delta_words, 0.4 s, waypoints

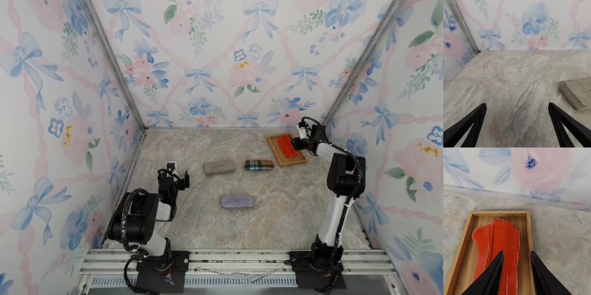R 441 814 716, -16 66 73, 98 1 21, 41. L -211 803 493, -3 31 95, 100 2 2, 93. Camera 875, 1 77 63, 100 -2 0

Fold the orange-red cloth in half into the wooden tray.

R right 14 up 57 near 46 tipaway 0 open 29 L right 0
